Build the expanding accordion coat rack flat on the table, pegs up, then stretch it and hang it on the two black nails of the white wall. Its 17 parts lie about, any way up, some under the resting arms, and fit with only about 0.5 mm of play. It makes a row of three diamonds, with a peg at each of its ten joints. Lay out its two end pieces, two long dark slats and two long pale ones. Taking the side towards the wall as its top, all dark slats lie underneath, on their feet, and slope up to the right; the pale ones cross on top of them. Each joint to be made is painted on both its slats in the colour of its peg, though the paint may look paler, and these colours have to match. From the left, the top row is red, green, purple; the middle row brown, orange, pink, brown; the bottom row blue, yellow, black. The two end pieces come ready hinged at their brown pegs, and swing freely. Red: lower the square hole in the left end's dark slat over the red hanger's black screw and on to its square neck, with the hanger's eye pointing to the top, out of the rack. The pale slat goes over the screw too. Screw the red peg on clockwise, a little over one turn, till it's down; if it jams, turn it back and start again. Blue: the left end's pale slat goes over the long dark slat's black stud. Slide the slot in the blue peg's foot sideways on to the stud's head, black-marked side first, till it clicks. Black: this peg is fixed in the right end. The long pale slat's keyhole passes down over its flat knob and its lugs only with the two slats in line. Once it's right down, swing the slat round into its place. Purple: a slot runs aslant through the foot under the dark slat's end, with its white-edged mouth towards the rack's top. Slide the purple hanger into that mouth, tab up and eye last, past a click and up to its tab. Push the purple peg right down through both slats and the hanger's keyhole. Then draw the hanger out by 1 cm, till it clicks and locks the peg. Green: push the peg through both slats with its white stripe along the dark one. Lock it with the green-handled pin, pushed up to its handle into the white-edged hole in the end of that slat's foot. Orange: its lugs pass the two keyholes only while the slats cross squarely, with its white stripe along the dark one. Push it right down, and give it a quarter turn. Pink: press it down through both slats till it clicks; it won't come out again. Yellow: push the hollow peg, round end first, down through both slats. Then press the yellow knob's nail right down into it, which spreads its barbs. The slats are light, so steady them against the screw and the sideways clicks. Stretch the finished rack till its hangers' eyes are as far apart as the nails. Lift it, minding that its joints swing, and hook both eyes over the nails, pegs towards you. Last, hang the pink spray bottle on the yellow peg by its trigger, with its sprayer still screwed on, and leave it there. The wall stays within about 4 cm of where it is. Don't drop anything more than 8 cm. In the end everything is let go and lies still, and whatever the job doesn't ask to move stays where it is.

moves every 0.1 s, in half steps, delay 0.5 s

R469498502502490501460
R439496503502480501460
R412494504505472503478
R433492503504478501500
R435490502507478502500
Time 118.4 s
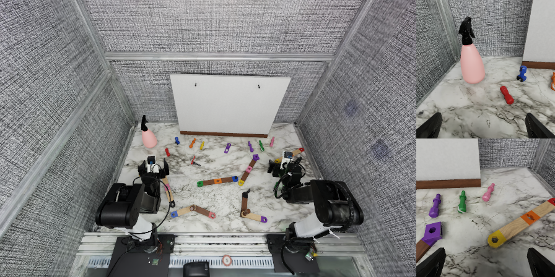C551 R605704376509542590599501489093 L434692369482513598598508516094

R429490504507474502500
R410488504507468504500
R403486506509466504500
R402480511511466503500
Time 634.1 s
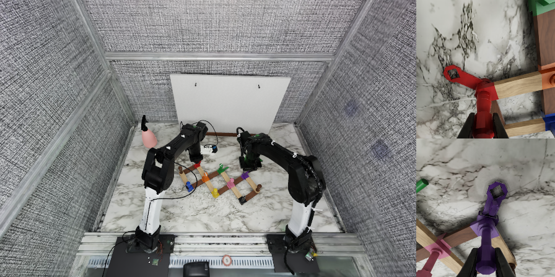C551 R559704360502600494600499505019 L487704377504600498523497403020

R490502478491498504490 L509500510503454495500
R493502479490498502490 L509500512503464495500
R495502481490498502490 L509500512505468495500
R496502483492498502490 L511500512505472495500
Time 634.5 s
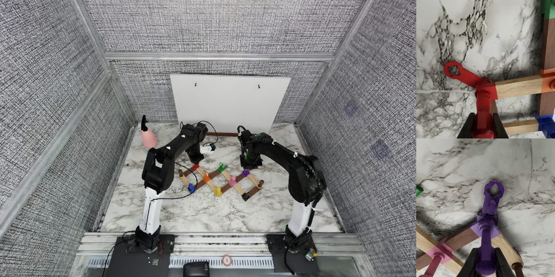C551 R560704364503600500600497504019 L486704375502600496552496415020

R497500486494500501490 L511500512505474495500
R497500488 L509500512505478495500
R498502490 L509500512505482497500
R498500492 L509500512505488497500
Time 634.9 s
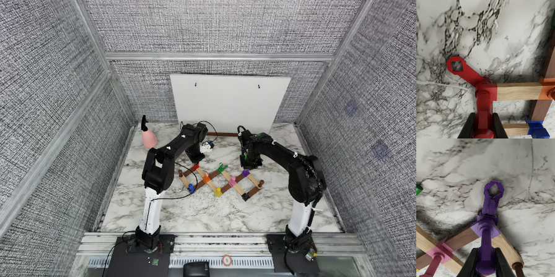C551 R560704363503600499600497504019 L486704374502600496560496420019

R499500496 L507500513505492497500
L507502513505496497500
L507502511
L506500509
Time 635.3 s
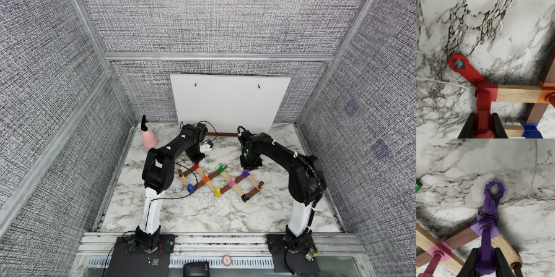C551 R560704362502600497600498504019 L486704374502600496566496425019

L506502509
L506502509
L506502509
L504502509
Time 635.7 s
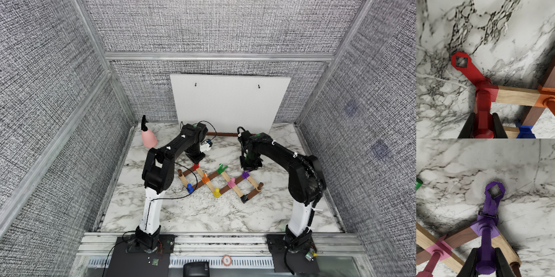C551 R560704361502600495600498504019 L486704374502600496569496428019

L504500509
L504500509
L506502509
L506502507
L506500507
L504500507
L503500505
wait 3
R503500503 L502502501500500500490
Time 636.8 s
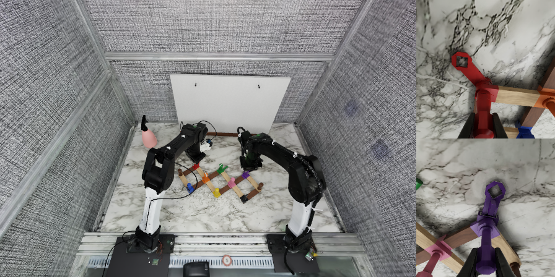C551 R560705361502600495600498504019 L486704375502600497569496428019

R503500505 L505502503
R506500507 L507502504
R506500509 L508500506
R508500508 L508500508
R508500508 L511502510
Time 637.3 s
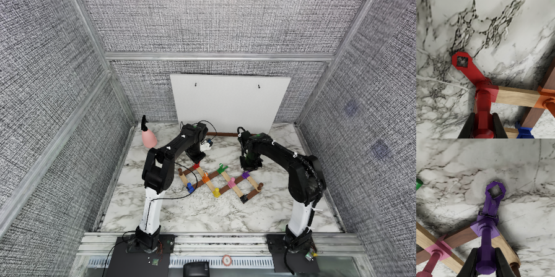C551 R560705361502600495600498504019 L486704375503600498569497427019

R506500509 L508502506
R506500509 L507502504
R506500509 L507502502
R506500509 L506502500
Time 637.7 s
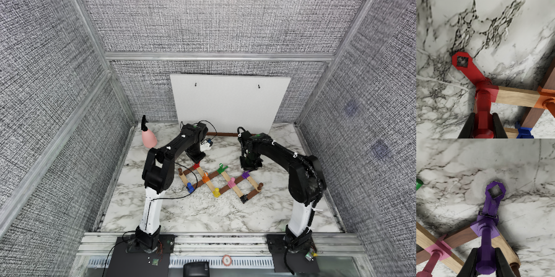C551 R560705361502600495600498504019 L486704376503600498569497427019

R506500509 L506502500
R506500507 L504502501
R504500507 L504502501
R501500506 L504502499
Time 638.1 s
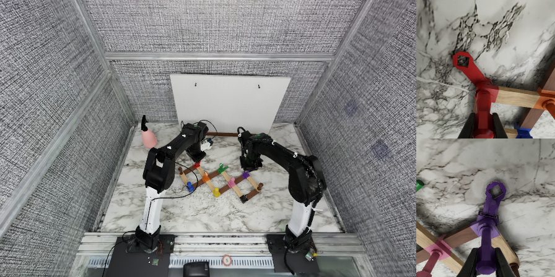C551 R560705361502600495600498504019 L487704377503600498569497427019

R501500506
R501500506
R499500504
R499500504
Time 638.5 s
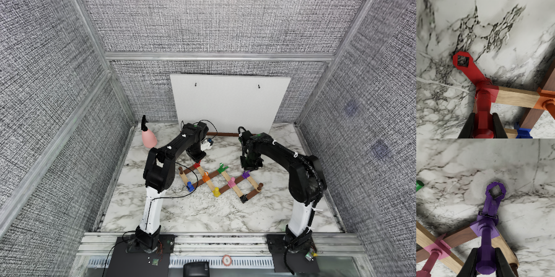C551 R561705361501600495600499505019 L487704377503600498569497427019

R499500504
R499500504
R499500504
R499500504
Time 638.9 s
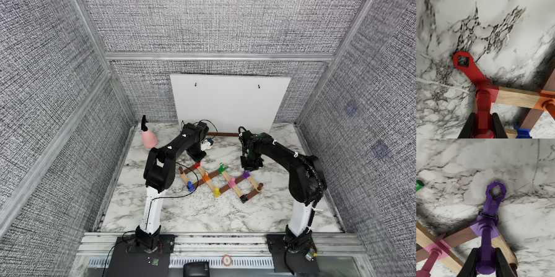C551 R561704362501600495600499505019 L487704377503600498569497428019

R499500504
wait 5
R502492500 L498490499
R502482500 L494480500498504499490
R510474498498508500490 L485472500498510500490
R519472493498514500490 L477466498498516500490
R524470488498518500490 L468458496500520500490
R526466487500522500490 L459450494500524502490
R517444496518514497490 L459430492515518500490
R514422505534506495490 L461410493531512498490
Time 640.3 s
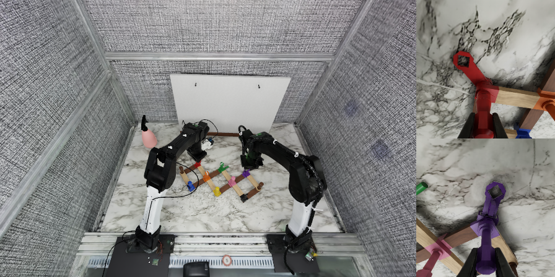C551 R561703363502600497600498505019 L488704378503600499569497428019

R512406515548502494490 L460392496543508499490
R512404522556500492490 L464378503551504499490
R509410529556498492490 L460380506554500503490
R508416533556498492490 L454388506553496505490
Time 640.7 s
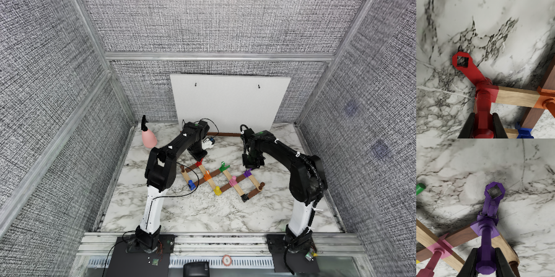C551 R563701362502600495600498497019 L489704379506600500564496423019

R509418537556498492490 L454392506553494507490
R510414541560496493490 L453390508554492509490
R509408545562496492490 L453388510556492508490
R509404549564494494490 L454386514558490508490
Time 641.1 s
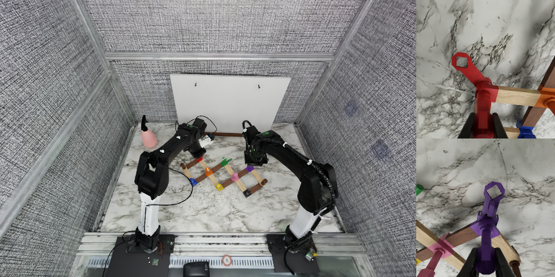C551 R564689364506598517600494497019 L490693381515597522564507424019

R508400554566496493490 L453384518560488507490
R507398558569496495490 L452384521562486509490
R506396563571496494490 L451384527562486509490
R507392566573496496490 L452382531564486508490
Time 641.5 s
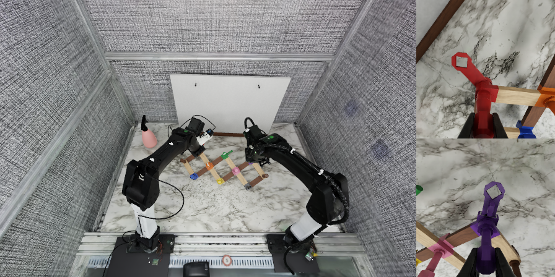C551 R564680368509592539600491499019 L490683383518588543566522428019

R508388572573498496490 L452382537566484508490
R511384576576500497490 L452378539568484507490
R510380580578500499490 L449376544568482507490
R512376579581500502490 L448372546570482507490
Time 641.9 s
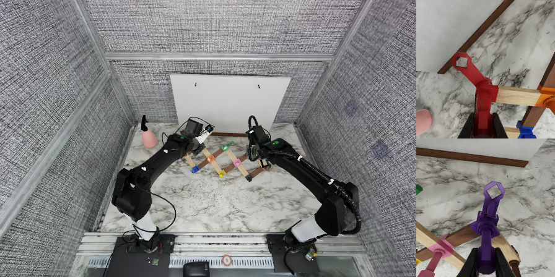C551 R565673373510582557599488500019 L490675386519577561569534436019

R514370579583500503490 L448368548572482506490
R514366579583500503490 L453368549573482504490
R514366577583500503490 L453372551571482504490
R513374573578500505490 L455384549565482504490
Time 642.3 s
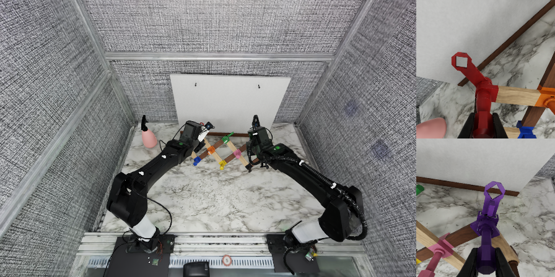C551 R565667382510564576599483501019 L490668393519557580572548449019

R510394562568500507490 L452402539555482505490
R509404549558500508490 L450414531545482505490
R507406537550500508490 L450416523536484505490
R510406531546500509490 L454418520530484505490
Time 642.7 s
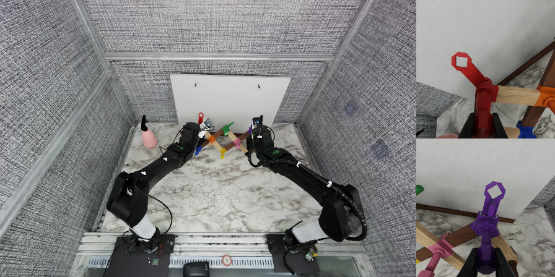C551 R565659392508541591598481500019 L490659400517533593574558466019

R510410524542502510490 L454420516526486506490
R510410522540502510490 L454420516524486504490
R510408522538502511490 L454418514524486504490
R510404522538502511490 L454416514524486504490
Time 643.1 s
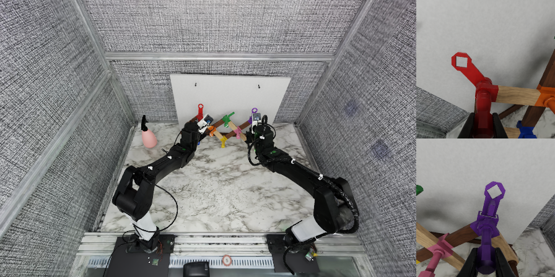C551 R565655401507526596598480498019 L490655407516517597575562477019

R512402522538502511490 L454416514524486504490
R510404516538502511490 L455416509524486504490
R511408510536502511490 L456420505522486505490
R510410506534502512490 L455422501519486503490
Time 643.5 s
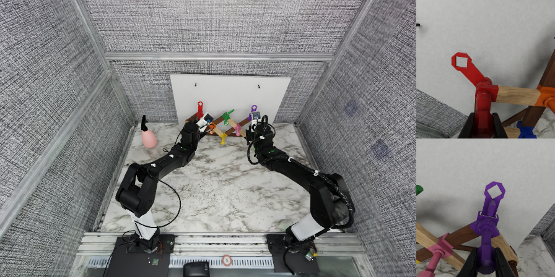C551 R565655403507522597598479498019 L490654409515513598575563480019

R510412506532502510490 L454424499517486504490
R509414504532502510490 L454426499516486504490
R509414504532502510490 L454426499516486504490
R511418503530502511490 L456432499515488502490
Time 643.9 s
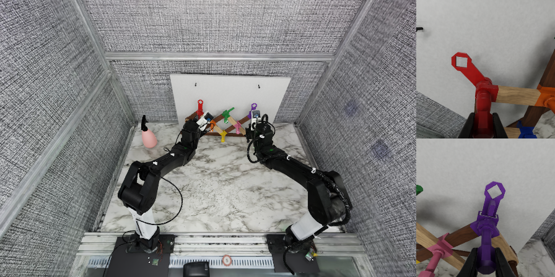C551 R565653406506519598598479498019 L490653411514509598575563483019

R511428501527502510490 L460446496511488503490
R510440499523502509490 L466460494509490502490
R514452498518504508490 L472476497504490501490
R516464498514506505490 L479492499500492500490
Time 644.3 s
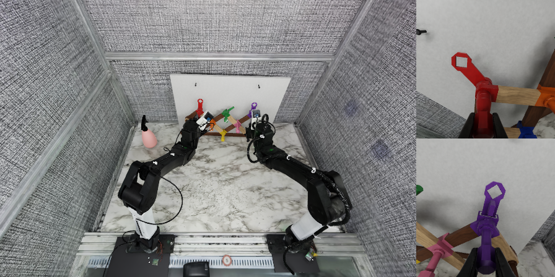C551 R565652406506517598598480498019 L490651411514508599575564484019

R518474497509508504490 L484502500498492499490
R518480497505508503490 L486506502498494499490
R515486496502506501490 L488508501498494500490
R514488497502506501490 L490508501
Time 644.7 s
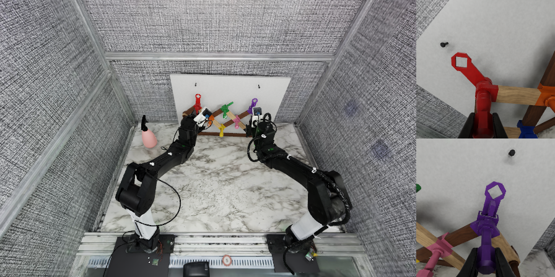C551 R564646407503509600599483499019 L487644411513502599575566489019

R511492495502506501490 L492508500
R510496498 L494508501
R508500498 L494508501
R504502499 L496508501
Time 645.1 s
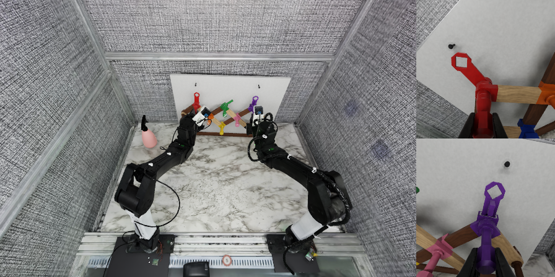C551 R565644407503506600599484498019 L486643411511501599575566491019

R504504499 L496508501
R502506500 L496508501
R500506500 L498506500
R500506500 L498506500
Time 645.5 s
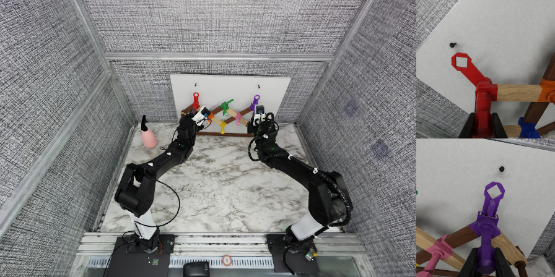C551 R566642407505504600599485496019 L486643411510501599575566492019

R500506500 L498506500
R500506500 L498506500
R500506500 L500504500
R500506500 L500504500
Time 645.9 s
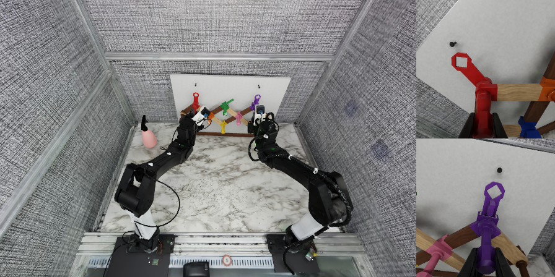C551 R566642407506504600599485495019 L485643411509502600575566492019

R500506500
R500506500
R500506500
R500506500
R500506500
R501494504 L501490504
R502484508498500500490 L500478506
R503474512499500502490 L501468510499500502490
R503462514499498504490 L501454512
R502460516 L502450514503502503490
R501470518 L500458515
R499484521 L501474518
R498494523 L505480521
R497504521494498501490 L507488519
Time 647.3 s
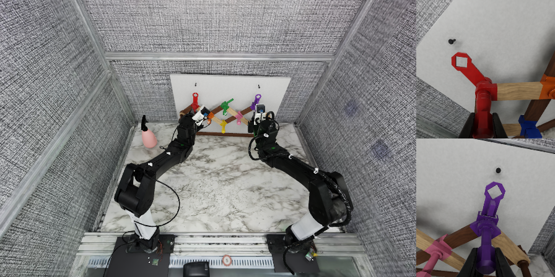C551 R567640408507504600599485494019 L485642412509503600574566492019

R497514519494498500490 L508496516
R494522518492498500490 L510506516
R494524518491498498490 L510508516
R494524518492498500490 L510506516
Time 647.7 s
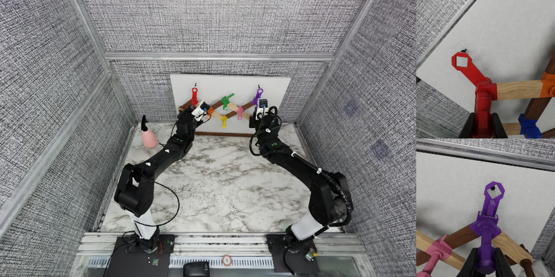C551 R568634409507502600599487494019 L484636413508501600574567493019

R494522518494498500490 L512504515
R496520516494498500490 L511504512
R494516510496496499490 L510502506
R493510504 L508496500
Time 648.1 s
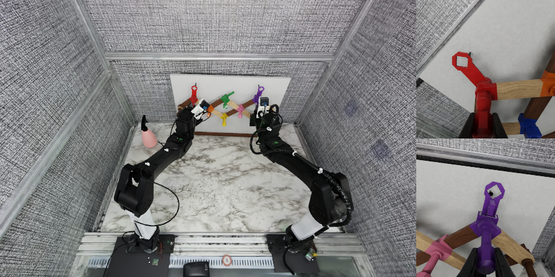C551 R568633409507502600599488493019 L484635413507501600574567494019

R492502502 L508492498
R492500500 L508490498
R492500500 L506492499
R492502500 L506494499
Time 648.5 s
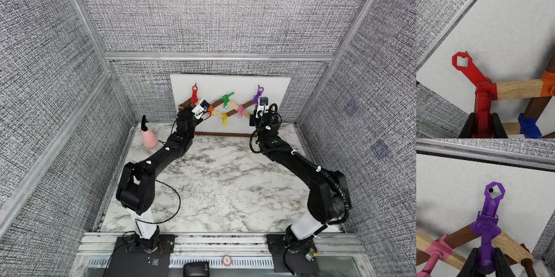C551 R568635411508505600599488493019 L484637415508503600573568492019

R494502500 L506494499
R494502500 L506494499
R494502500 L506494499
R494502500 L506494499
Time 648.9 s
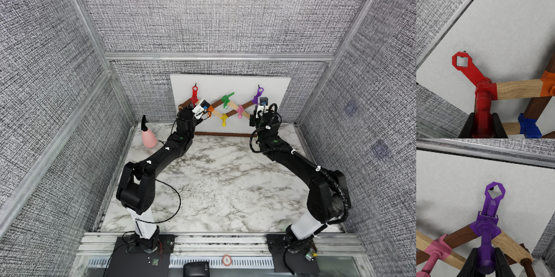C551 R568635411507505600599488493019 L484637416508503600573568492019

R494502500 L506494499
R494502500 L506494499
R494502500 L506494499
R494502500 L506496499
R494502500 L506496499
R494504500 L506496499
R494502500 L506496499
R496502499 L506496499
R496504499 L506496499
R496504499 L504496499
R496504499 L504498499
R496504499 L504498499
R496504499 L504498499
R496504499 L504498499
R496504499 L504498499
R495504503 L506496500
R494504508497500497490 L507496504
R493504512 L508494506501500498490
R493502514 L509494510
R492500510 L508496506
R493500506 L509496502
R493500504 L508498500
R493502504 L508498498
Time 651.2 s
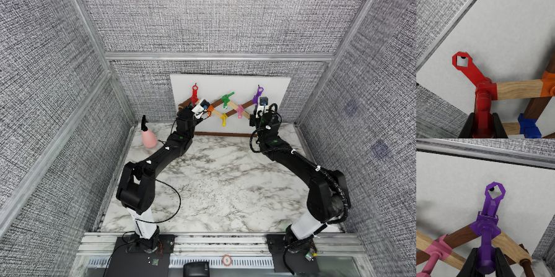C551 R568635412507504600599488494019 L484636416508502600573568492019

R493502504 L506498499
R492502502 L508498500
R494504501 L506498499
R494504500 L506500499
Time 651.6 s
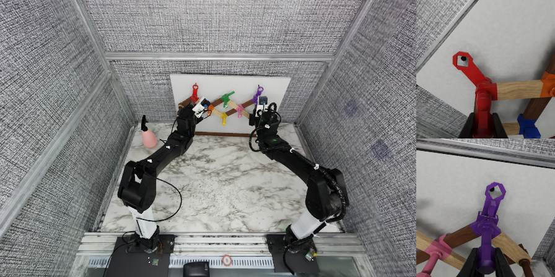C551 R568635413507504600599488493019 L484636417508502600573568493019

R496508499 L506504499
R496508499 L504504499
R498506500
R498504500
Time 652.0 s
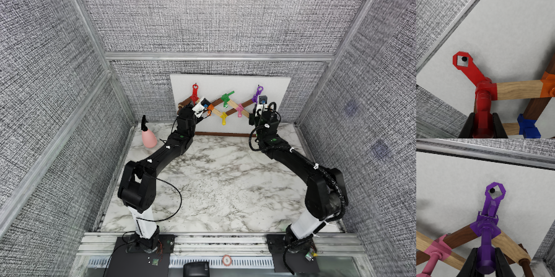C551 R568634413507504600599488493019 L484635417508501600573568493019

hold
hold
hold
hold
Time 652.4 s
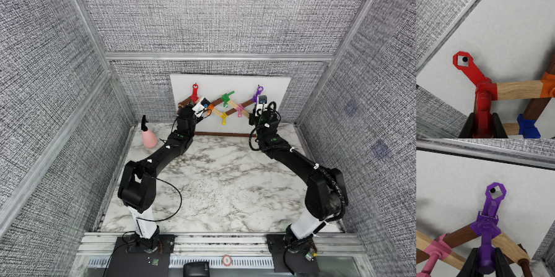C551 R568635413507505600599487493019 L484635417508502600573568493019

R498498500 L502502501
R496498501 L503502503
R494496501 L501502506
R495494503 L501500506
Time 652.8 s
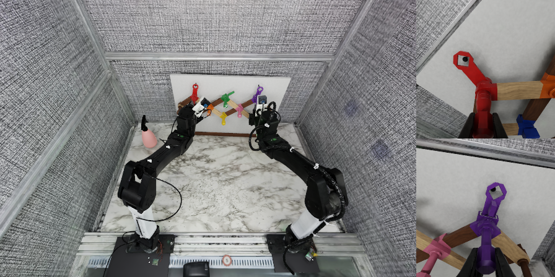C551 R568636413508505600599487493019 L484635417508502600574567493019

R494490501 L501496504
R496488499 L500492502
R498490499 L500492502
R498490499 L500492500
R498490499 L500494500
R498492499
R498494499
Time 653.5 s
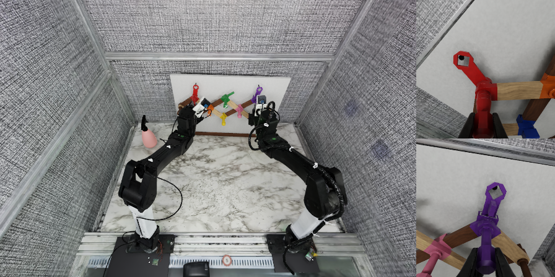C551 R568636414508506600599486493019 L485636418508502600574567493019

R498496499
R500496498
hold
hold
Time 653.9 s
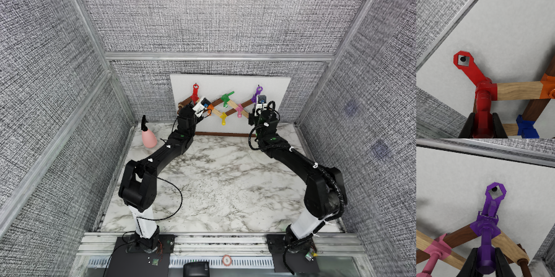C551 R567635414507506600599487493019 L485636418508502600574567493019

R500496502 L500498502
R499496504 L500498506
R500496508 L500500508
R501500510 L501502510
R499508513 L503508512
R499510513 L503510512
R501512510 L500510508
R502510508 L500510506
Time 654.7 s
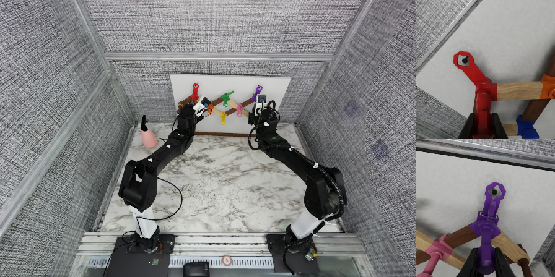C551 R567634414508504600599487493019 L485634418508501600574567494019

R501510506 L501510506
R501510506 L500510506
R501510506 L500510506
R501510506 L501508506
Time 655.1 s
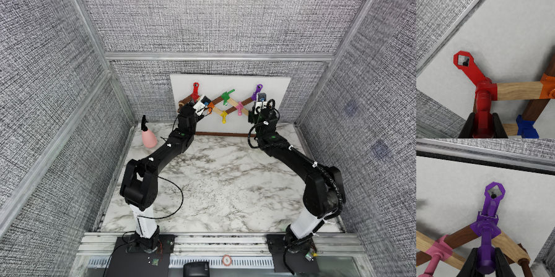C551 R567633415509504600599487492019 L485634419507501600574567494019

R499508504 L501508506
R497508503 L501508506
R496504501 L501508506
L501508506
L501508506
L501508506
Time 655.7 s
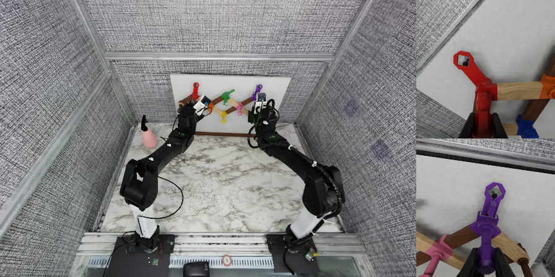C551 R567634416509505600599487492019 L485634419507501600574567494019

L501508506
L501508506
L501508506
L501510504
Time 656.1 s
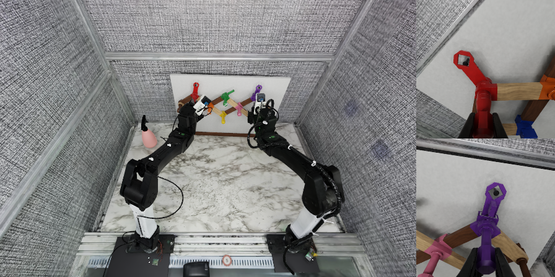C551 R567635416508506600599487493019 L485634419507501600574567494019

R502498500 L501512504
R500498502 L500514502
L500516502
L500516502
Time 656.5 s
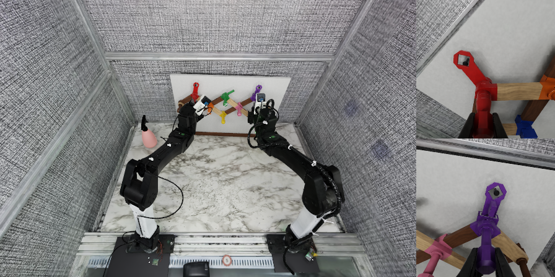C551 R567635416508506600599487493019 L485634419507501600574567494019

L500516502
L500516502
L500516502
L500516502
L500516502
L500516502
L500516502
L500516502
L500516502
L500516502
L500516502
L500516502
L500516500
L500516498
L499516496
L499516496
L501514496
L501514496
L501514496
L501514496
L501514496
